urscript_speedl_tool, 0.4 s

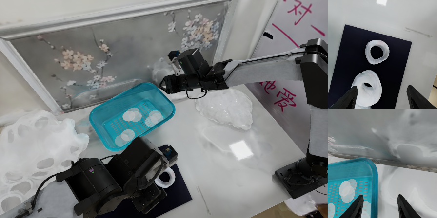R 9 548 510, -63 64 45, 76 35 56, 52. L -33 531 127, 32 92 23, 60 -1 -80, 73. Camera 655, 0 82 58, 100 0 0

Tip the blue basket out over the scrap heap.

speedl(in_tool([0.001, -0.001, 0.001, 0.00, 0.00, 0.00]), a=5) # right
rq_move(116) # right
speedl(in_tool([-0.002, 0.003, -0.003, -0.02, 0.01, 0.01]), a=5) # left
rq_move(58) # left
